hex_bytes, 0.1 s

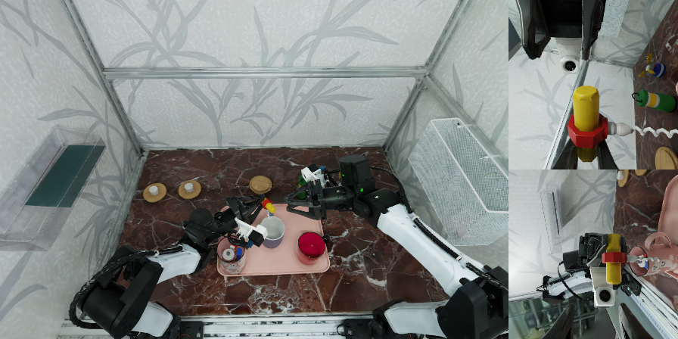R 95 599 377, -96 28 1, 28 96 -1, 39. L 18 644 418, 85 -14 51, 21 98 -8, 18. Camera 889, 0 77 64, 100 0 0

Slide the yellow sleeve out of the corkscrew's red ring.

8008077FF800800800963800800800807808807FFF
